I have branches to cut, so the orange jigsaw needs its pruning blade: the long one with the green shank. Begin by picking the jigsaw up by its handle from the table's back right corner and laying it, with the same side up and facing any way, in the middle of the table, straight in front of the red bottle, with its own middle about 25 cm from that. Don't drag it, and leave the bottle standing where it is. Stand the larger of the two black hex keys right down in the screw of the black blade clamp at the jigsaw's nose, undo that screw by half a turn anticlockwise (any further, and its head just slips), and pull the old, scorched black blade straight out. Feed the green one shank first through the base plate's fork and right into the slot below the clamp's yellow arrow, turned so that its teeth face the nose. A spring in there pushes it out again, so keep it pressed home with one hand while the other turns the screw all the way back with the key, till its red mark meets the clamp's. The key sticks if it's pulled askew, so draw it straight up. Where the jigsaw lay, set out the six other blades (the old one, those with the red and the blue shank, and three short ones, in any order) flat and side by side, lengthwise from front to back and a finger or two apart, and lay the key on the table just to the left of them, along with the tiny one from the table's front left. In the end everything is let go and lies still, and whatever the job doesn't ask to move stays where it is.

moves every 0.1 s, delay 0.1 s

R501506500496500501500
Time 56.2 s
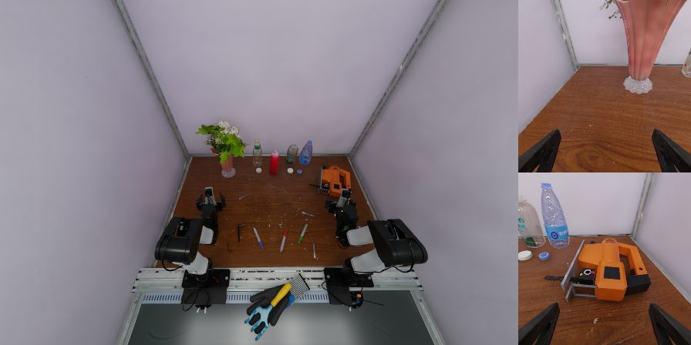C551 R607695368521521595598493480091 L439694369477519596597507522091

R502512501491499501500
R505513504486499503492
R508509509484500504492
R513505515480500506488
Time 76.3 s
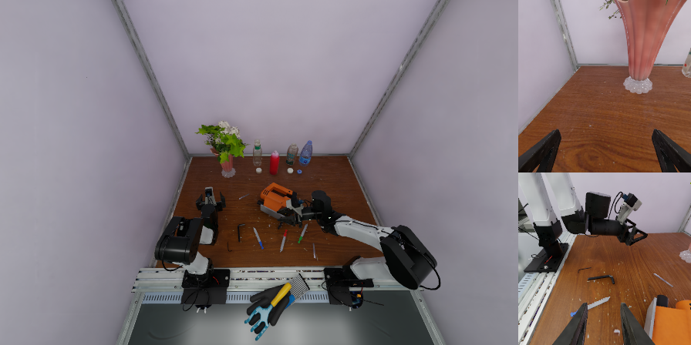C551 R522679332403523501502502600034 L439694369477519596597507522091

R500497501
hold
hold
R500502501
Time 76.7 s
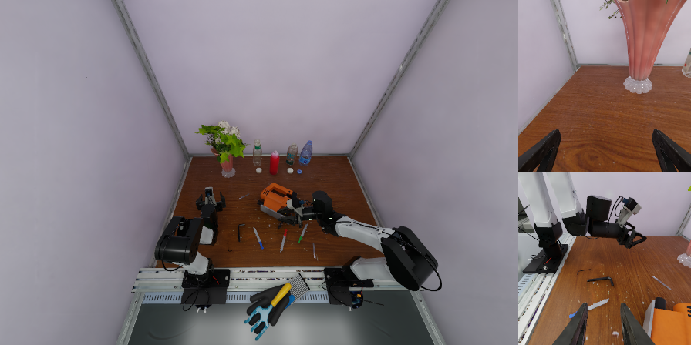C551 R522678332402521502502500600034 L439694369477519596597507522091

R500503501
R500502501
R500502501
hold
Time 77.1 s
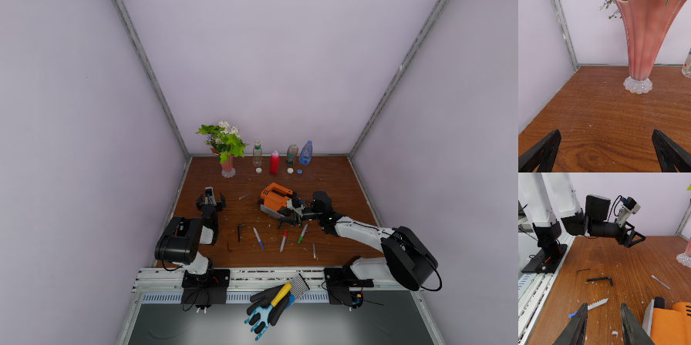C551 R522678332402522503503499600034 L439694369477519596597507522091

hold
L501507497495500499489
L502514493490499498489
L504515487485499497473
L507515483482498495479
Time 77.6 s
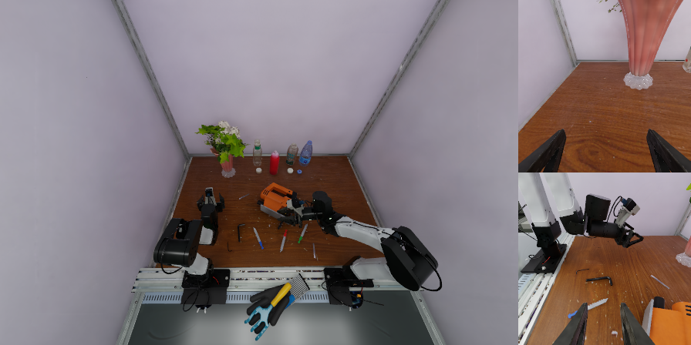C551 R522678332402522503503499600034 L439696368478523595597508521075

L509512479478498493468
L510514477475497492478
L511516472472497493476
L511520468469497493488
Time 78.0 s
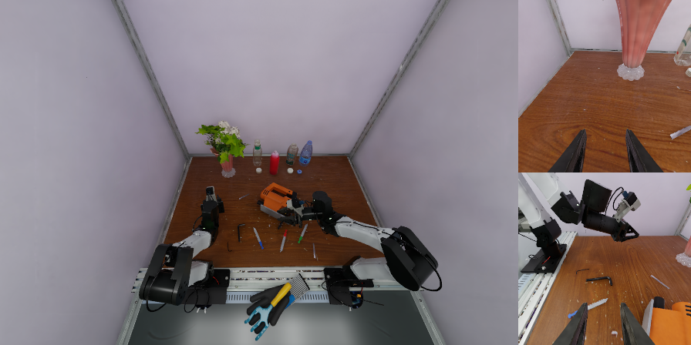C551 R522678332402522503503499600034 L444693364481536591598503519036

L512521462465496494494
L513519458463496494500
L516516452459497494500
L517515445456497494500
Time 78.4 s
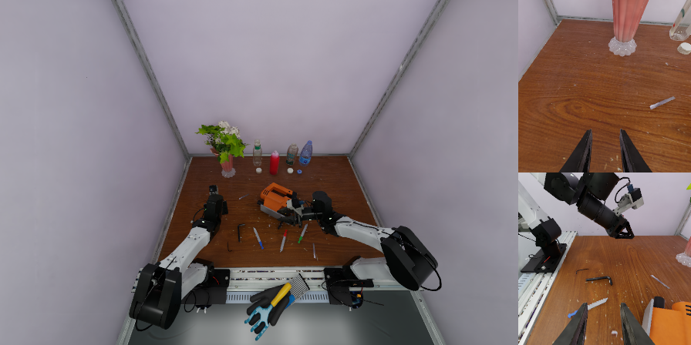C551 R522678332402522503503499600034 L450693357486560579598500518027

L523515439451498493500
L529517433446499492500
L533523432444499492500
L535525432445499492500
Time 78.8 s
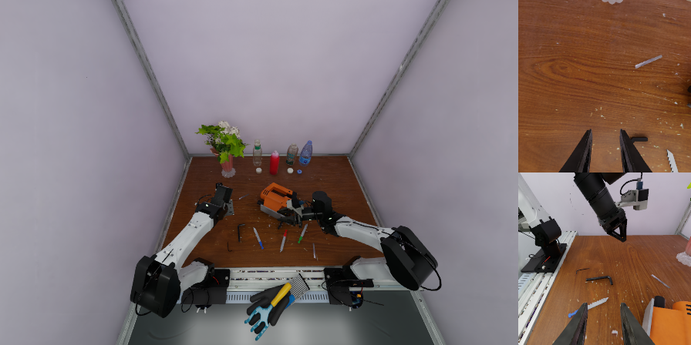C551 R522678332402522503503500600034 L461692346493587549599499516027

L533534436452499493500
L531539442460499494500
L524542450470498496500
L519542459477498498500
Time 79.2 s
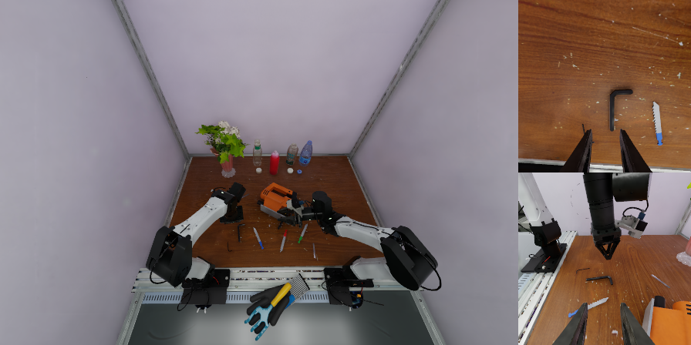C551 R522678332403522503503500600034 L473702333501600509599498514027

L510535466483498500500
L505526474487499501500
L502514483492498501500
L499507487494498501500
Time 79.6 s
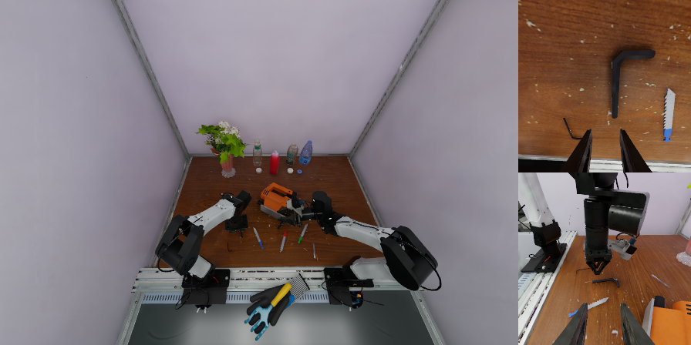C551 R522678332403522503503500600034 L477712325502600494599499514027

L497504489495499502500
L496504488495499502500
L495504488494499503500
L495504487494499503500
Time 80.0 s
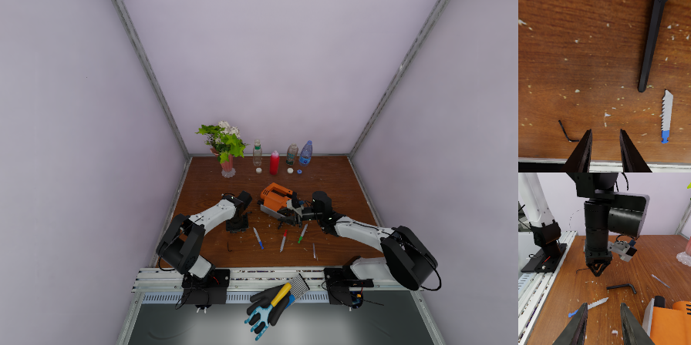C551 R522678332403522503503500600034 L478713325503600494599498515027

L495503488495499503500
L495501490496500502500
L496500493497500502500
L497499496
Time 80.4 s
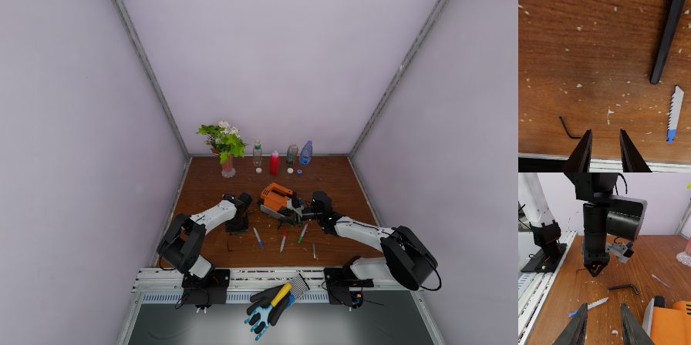C551 R522678332403522503503500600034 L477714322502600491599500516027

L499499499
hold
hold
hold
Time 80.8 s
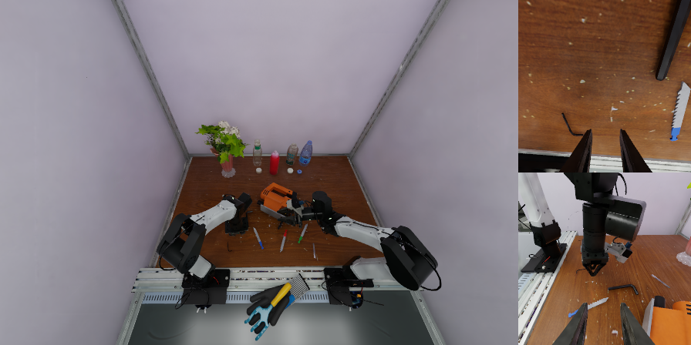C551 R522678332403522503503500600034 L476714321501599489599501516027

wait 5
L506496510
L510492519500499500500
L521492538500498499500
L527494551501497499500
L524500546500497499500
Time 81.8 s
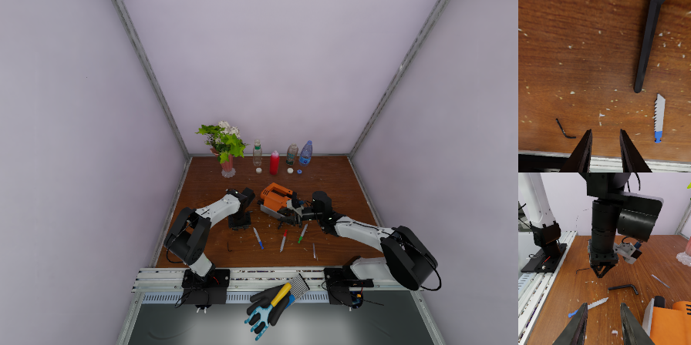C551 R522678332402522503503500600034 L481712330501599490599501516027

L517504535
L506503516
L500501507
L497499502
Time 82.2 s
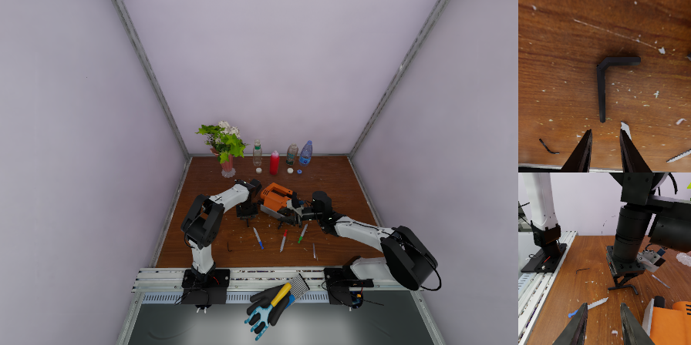C551 R522678332402522503503500600034 L488713340501600490599500517027

L496499502
L497499502
L497499502
L498499502
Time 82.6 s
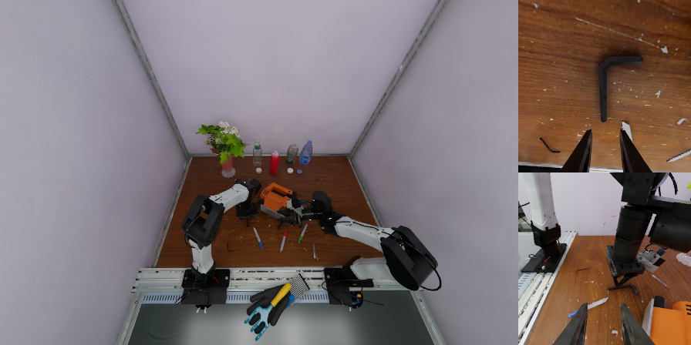C551 R522678332402522503503500600034 L487713340501599489599501517027

L499499502
hold
hold
hold
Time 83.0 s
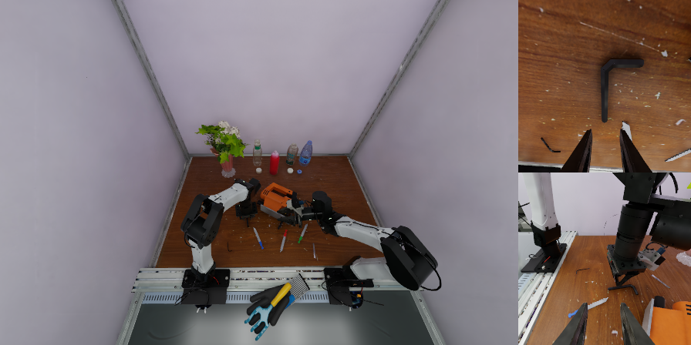C551 R522678332402522503503500600034 L487712341502599490598500518027

hold
L501506501501500500500
L501510502502501500500
L501519502
L501526500502502500500
L500527499
L501524499
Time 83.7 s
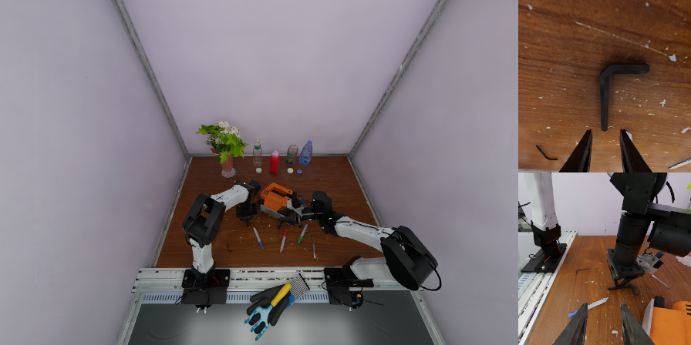C551 R522678332402522503503500600034 L487717341502599489598500518027

L502517501501502499500
L501513500
L501510500
L500507499
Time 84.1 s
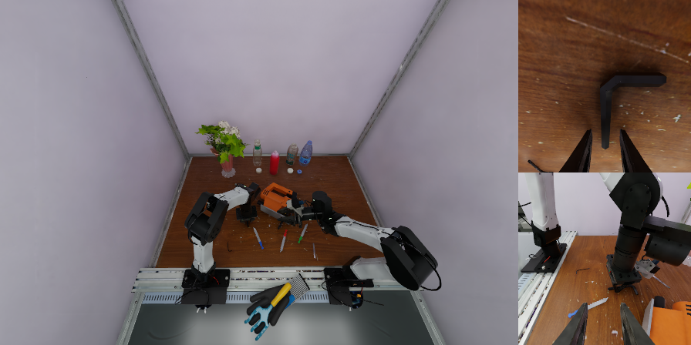C551 R522678332402522503503500600034 L487721341502599489598500518027

L500506499
L499505498
L499505498500502501495
L499505498500502501495
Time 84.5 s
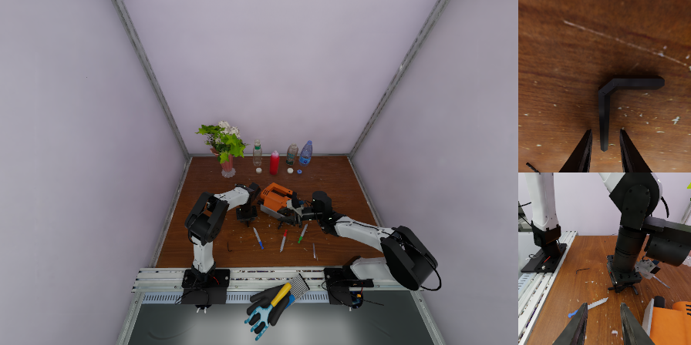C551 R522678332402522503503500600034 L487722341502599490598500518026

L499504498500502501492
L500503498500502500492
L501502499501501500492
L501502499500501500492
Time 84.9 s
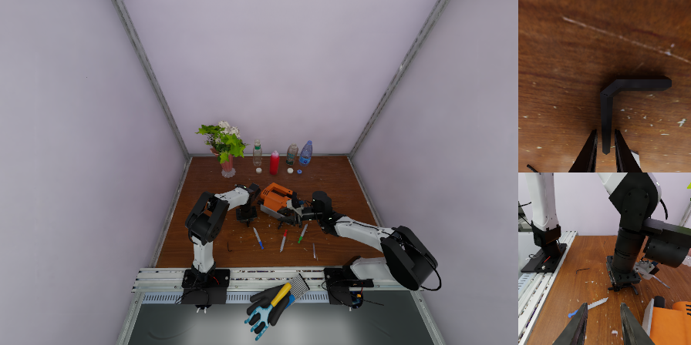C551 R522678332402522503503500600034 L487722341501599489598501517016

L500502499500500500493
L500502499500500500495
L501502499500500500495
L500502499500500500495
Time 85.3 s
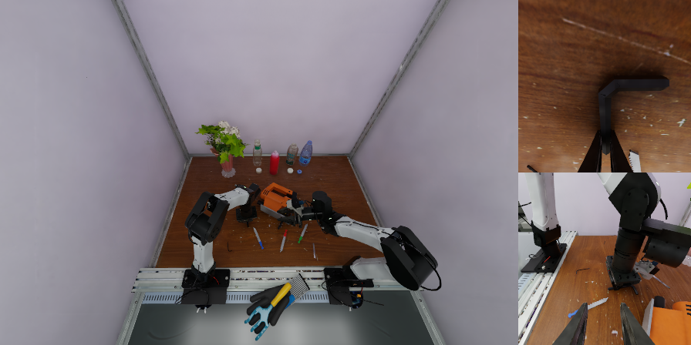C551 R522678332402522503503500600034 L487722341501599490599500517008

L500502499500500500495
L500502499500500500506
L498492497499500501500
L497483495498500501500
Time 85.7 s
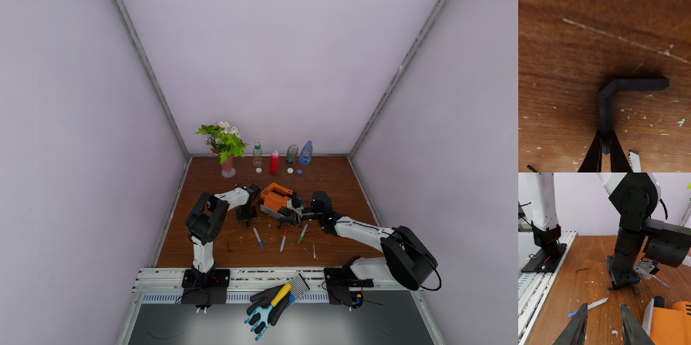C551 R522678332402522503503500600034 L487722341501599490599500517008

L498474497499500501500
L500465499500500500500
L502466503
L503471504503500498500
